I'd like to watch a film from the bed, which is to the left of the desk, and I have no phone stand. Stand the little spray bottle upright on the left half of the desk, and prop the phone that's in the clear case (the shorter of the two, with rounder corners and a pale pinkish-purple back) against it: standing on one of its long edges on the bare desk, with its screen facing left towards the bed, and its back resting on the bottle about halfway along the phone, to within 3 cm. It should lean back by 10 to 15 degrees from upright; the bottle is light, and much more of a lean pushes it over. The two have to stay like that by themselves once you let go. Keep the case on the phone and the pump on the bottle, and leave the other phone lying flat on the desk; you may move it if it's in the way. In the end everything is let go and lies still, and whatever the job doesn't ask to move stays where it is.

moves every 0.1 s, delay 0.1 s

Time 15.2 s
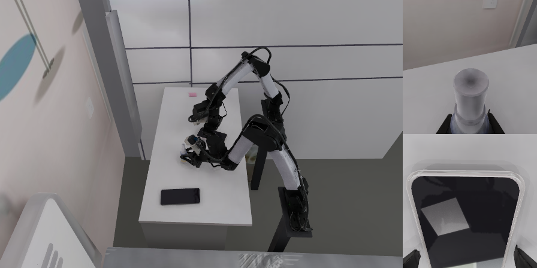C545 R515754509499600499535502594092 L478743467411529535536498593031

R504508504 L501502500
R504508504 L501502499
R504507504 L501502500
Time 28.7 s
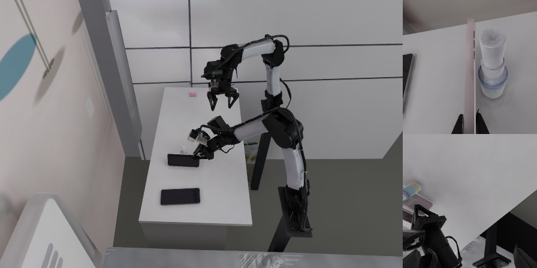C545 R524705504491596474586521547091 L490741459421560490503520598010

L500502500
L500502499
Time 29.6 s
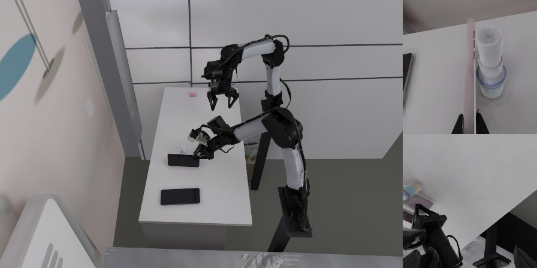C545 R524705504491596474586521547091 L490741460420559490502520598023

L502505499499500499529
L503507500
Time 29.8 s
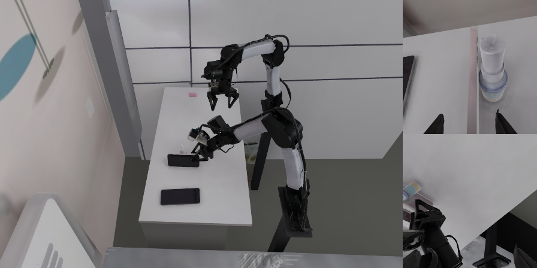C545 R524705504491596474586521547091 L489740460419558489501520598050

L504508500499501497500
L504508500500501497500
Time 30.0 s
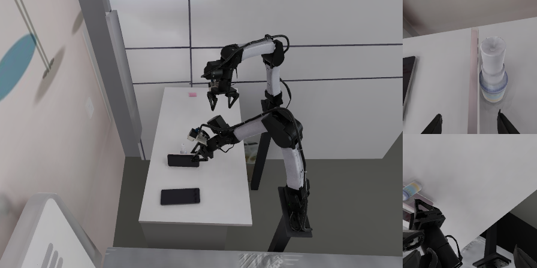C545 R524705504491596474586521547091 L489740460419558489501520598052

L504508500500501497500
L503507500
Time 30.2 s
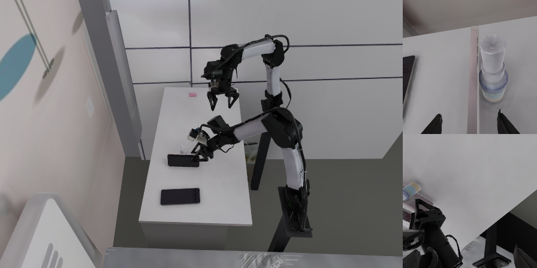C545 R524705504491596474586521547091 L489741460420558489501520598052

L510501501
L516495501
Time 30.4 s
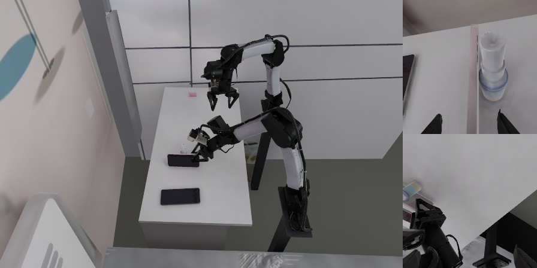C545 R524705504491596474586521547091 L490742459421560488501521598052

L527481498
L535467493
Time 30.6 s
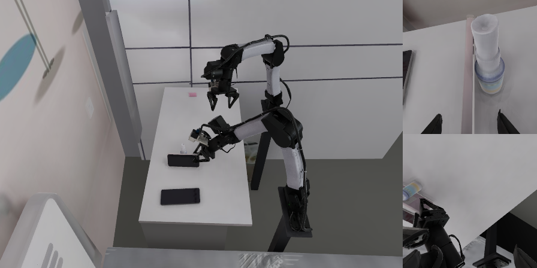C545 R524705504491596474586521547091 L494743460423562488504523597052

L535452480503499503500
L530446470503498505500
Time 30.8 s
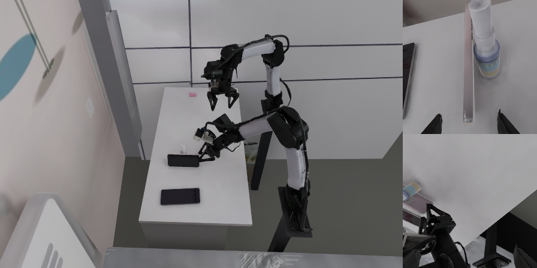C545 R524705504491596474586521547091 L499739460423563489505523597052

L520457464502498504500
L512470464501498503500
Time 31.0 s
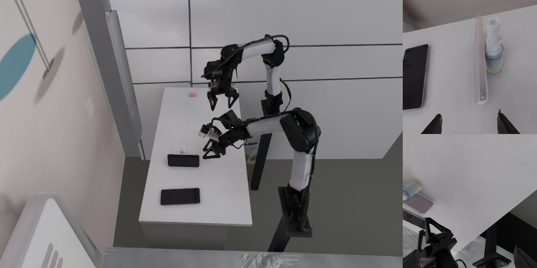C545 R524705504491596474586521547091 L505728455421561491505520598052

L506486473
L504495481
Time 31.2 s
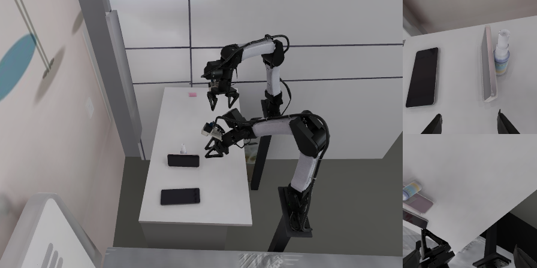C545 R524705504491596474586521547091 L505725452421560491503519598052

L504499489
L504499490
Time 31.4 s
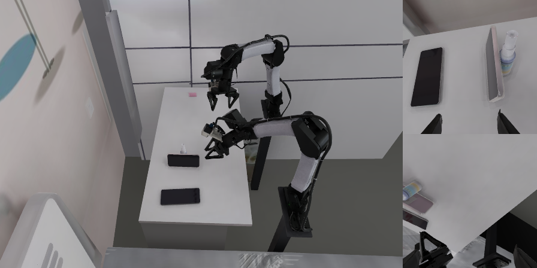C545 R524705504491596474586521547091 L505725451421560490503519598052

L503498490
L503498491
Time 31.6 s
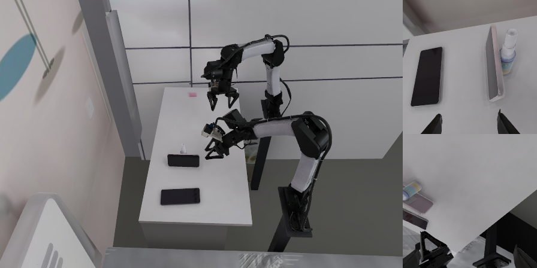C545 R524705504491596474586521547091 L506725450421561490503520598052

L502497493
L501497496
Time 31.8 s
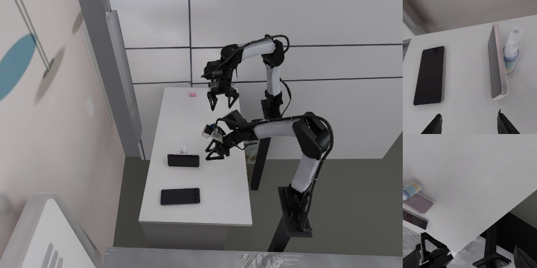C545 R524705504491596474586521547091 L506725449421561490503520598052

L501499497
hold
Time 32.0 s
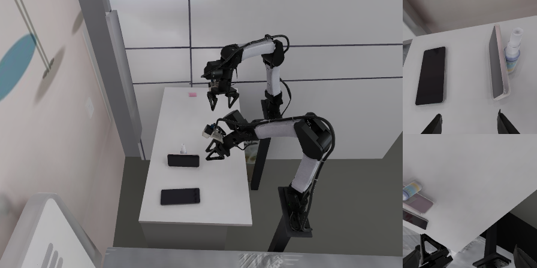C545 R524705504491596474586521547091 L506724449421560490503520598052

hold
hold
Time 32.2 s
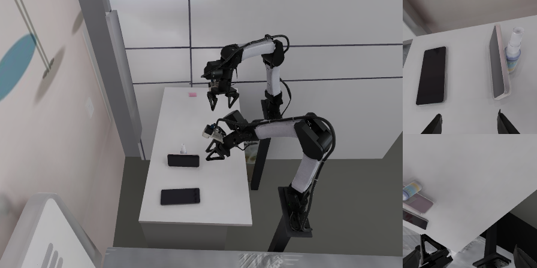C545 R524705504491596474586521547091 L506725449421560490503520598052

hold
hold
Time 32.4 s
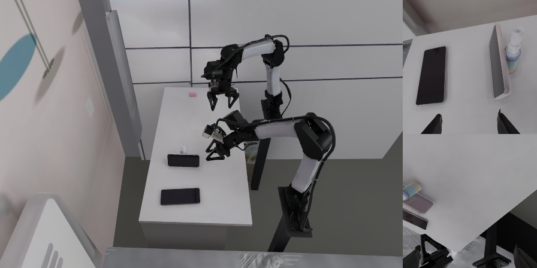C545 R524705504491596474586521547091 L506725449421560490503520598052

hold
hold
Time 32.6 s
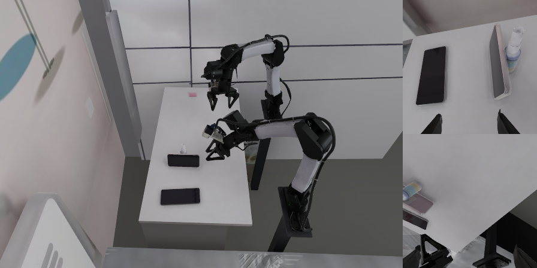C545 R524705504491596474586521547091 L506725449421560490503520598052

hold
hold
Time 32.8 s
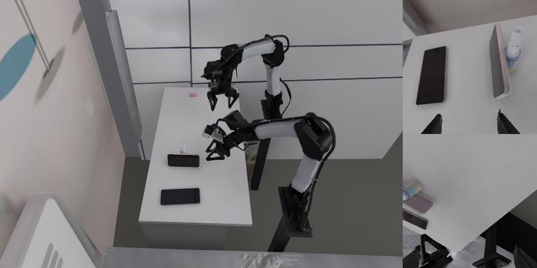C545 R524705504491596474586521547091 L506724449421560490503520598052

hold
hold
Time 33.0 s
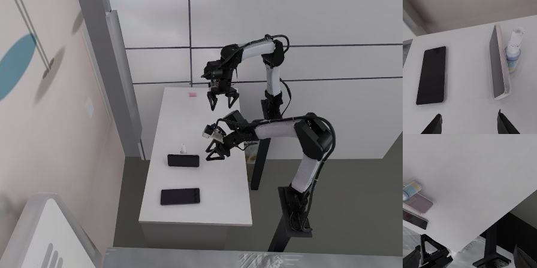C545 R524705504491596474586521547091 L506724449421560490503520598052

hold
hold
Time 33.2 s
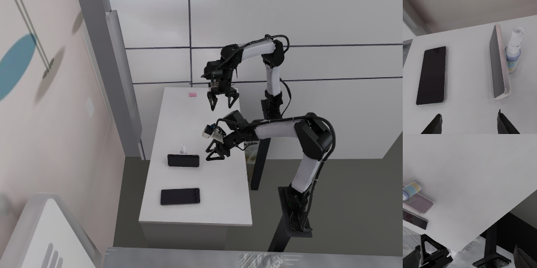C545 R524705504491596474586521547091 L506724449421560490503520598052

hold
hold
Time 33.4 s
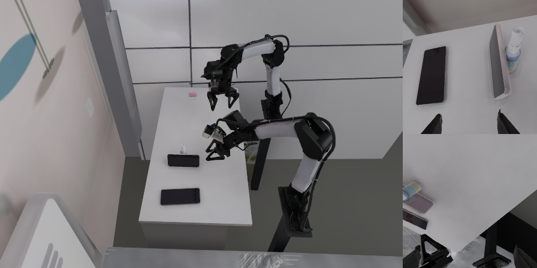C545 R524705504491596474586521547091 L506724449421560490503520598052

done
